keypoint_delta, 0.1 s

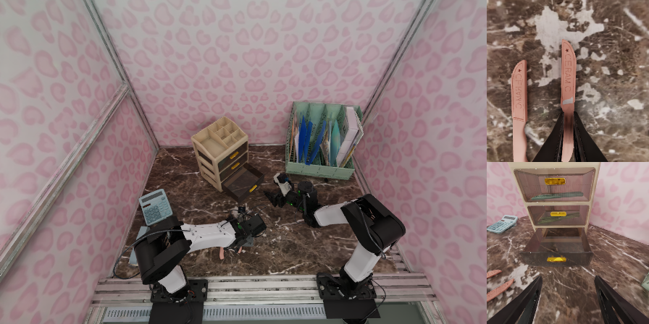R 115 774 495, -71 28 65, 68 1 74, 75. L -23 863 309, 0 93 36, 100 2 -6, 15. Camera 884, -1 77 64, 100 1 0

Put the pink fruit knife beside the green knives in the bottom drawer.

R500500500497500497503500503 L510451512489499502519500501
